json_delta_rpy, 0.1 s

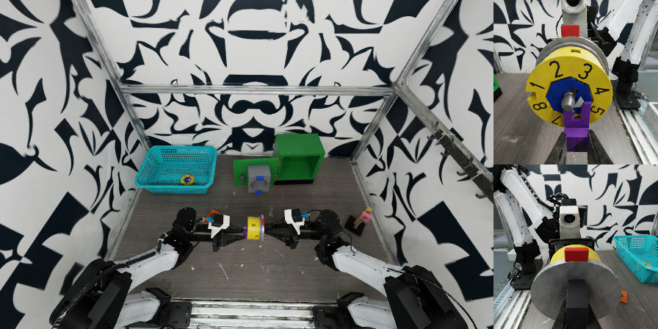R 213 -40 238, 0 100 1, 100 0 -2, 14. L 207 43 207, 1 -100 -6, -100 -1 0, 21. Camera -60 27 873, 65 0 -76, 2 -100 1

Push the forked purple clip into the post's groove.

{"right": {"grip": 0.00}, "left": {"position": {"x": 2.8, "y": -0.2, "z": -0.7}, "rotation": {"roll": 0.1, "pitch": 0.4, "yaw": 0.8}, "grip": 0.10}}
